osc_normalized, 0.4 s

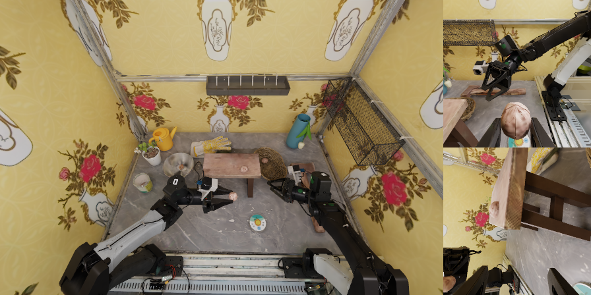R 270 -166 186, 46 84 -30, 7 -37 -93, 60. L 180 16 279, 0 -100 -1, -100 0 -1, 29. Camera -95 25 890, 63 3 -77, 1 -100 -2

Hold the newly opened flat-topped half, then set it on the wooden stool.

[-0.323, 0.356, 0.328, 0.349, 0.187, 0.400, -0.30, -0.005, 0.004, -0.001, 0.000, 0.000, 0.000, 0.59]
